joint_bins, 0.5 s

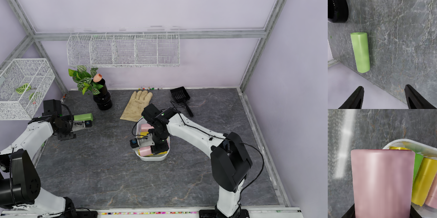R joints 43 104 86 -60 -11 -62, 257 -22 128, 1 27 -96, 96 26 9, 42. L joints 10 89 62 -33 1 89, 373 374 116, 49 8 -87, -85 -18 -49, 61. Camera -126 -67 871, 63 0 -77, -1 -100 -1

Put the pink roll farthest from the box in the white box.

115 147 148 137 133 140 0 127 154 142 139 127 126 172
